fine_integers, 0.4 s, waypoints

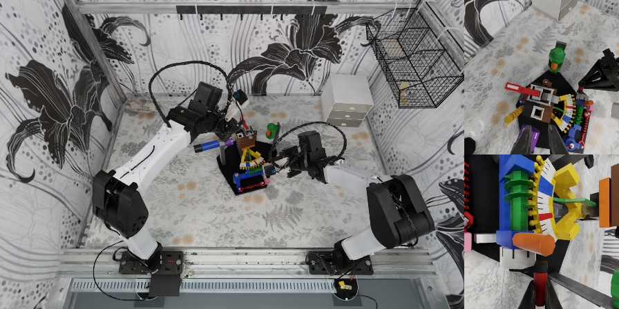R 341 -118 88, 46 55 -70, 73 21 65, 11. L 377 33 250, 43 -57 -70, -80 -59 -1, 16. Camera -125 39 903, 52 1 -86, 0 -100 -1
34114,-11797,8848,15154,23635,11810,1105,37745,3334,25025,23371,-11842,9799,1557

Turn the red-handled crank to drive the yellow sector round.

33358,-11964,9012,15220,23712,11851,0,37744,3331,25020,23380,-11839,9794,1616
